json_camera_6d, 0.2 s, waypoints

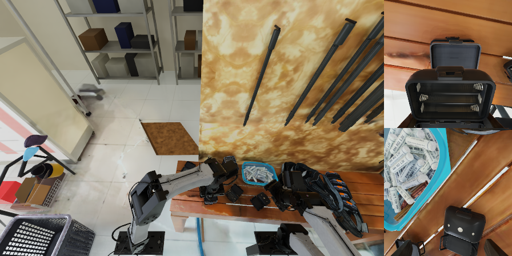R 383 320 748, -5 30 95, 54 81 -23, 74. L 87 312 731, 1 65 76, 100 -8 6, 61. Camera 854, -2 -67 -74
{"right": {"position": [0.383, 0.320, 0.748], "rotation": [0.840, -0.502, 0.205, 0.540, 0.810, -0.228], "gripper": 0.074}, "left": {"position": [0.087, 0.312, 0.731], "rotation": [-0.095, -0.752, 0.652, 0.995, -0.078, 0.055], "gripper": 0.061}}

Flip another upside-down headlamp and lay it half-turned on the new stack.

{"right": {"position": [0.383, 0.319, 0.748], "rotation": [0.837, -0.505, 0.211, 0.544, 0.811, -0.216], "gripper": 0.074}, "left": {"position": [0.089, 0.311, 0.739], "rotation": [-0.091, -0.753, 0.652, 0.996, -0.079, 0.047], "gripper": 0.051}}
